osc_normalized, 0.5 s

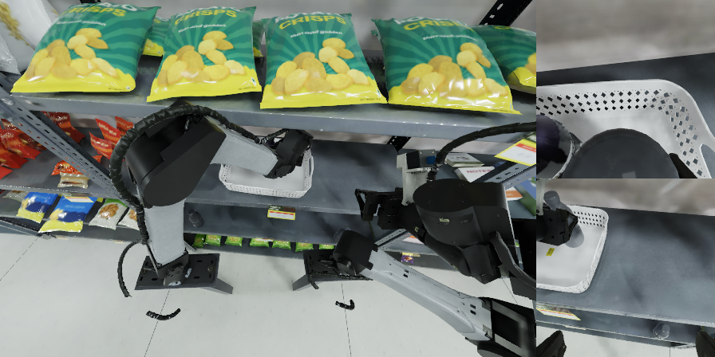R 108 -271 233, 84 1 -55, 2 -100 0, 93. L 380 -113 108, 83 -23 -51, -26 -97 1, 56. Camera -85 -2 561, 59 -4 -81, -4 -100 2

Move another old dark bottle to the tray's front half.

[0.000, 0.000, 0.000, 0.000, 0.000, 0.000, -1.00, -0.292, 0.421, 0.057, -0.003, -0.030, 0.070, 0.67]
